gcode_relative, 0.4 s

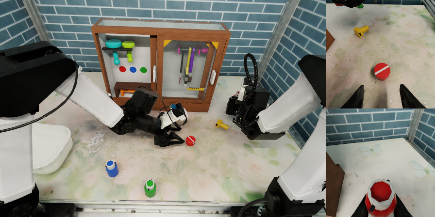R 412 -324 90, 93 -18 -33, -19 -98 0, 34. L 256 -81 52, 9 -86 -51, -99 -10 1, 55. Camera -118 -12 522, 74 -2 -68, 1 -100 3

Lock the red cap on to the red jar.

T1 G91 G1 X-0.5 Y0.8 Z-0.1 A0.0 B0.0 C0.0 S0.0
T2 G91 G1 X2.0 Y-17.5 Z-11.2 A0.0 B-0.1 C-0.4 S55.3
